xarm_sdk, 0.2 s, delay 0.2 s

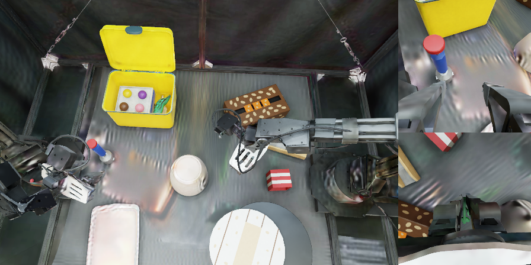R 44 -155 108, 1 2 -100, -76 65 1, 3. L -18 283 131, 61 -35 -71, -42 -90 8, 50. Camera -189 -24 871, 37 2 -93, 6 -100 0
right.set_servo_cartesian([43.6, -154.9, 107.6, 179.6, 1.5, -130.2])
right.set_gripper_position(40)
left.set_servo_cartesian([-18.0, 283.3, 131.2, 173.3, -44.2, -20.5])
left.set_gripper_position(625)

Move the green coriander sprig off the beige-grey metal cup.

right.set_servo_cartesian([55.8, -195.4, 61.4, 180.0, 0.2, -126.7])
right.set_gripper_position(0)
left.set_servo_cartesian([-26.3, 273.7, 129.5, 171.6, -39.1, -27.4])
left.set_gripper_position(632)
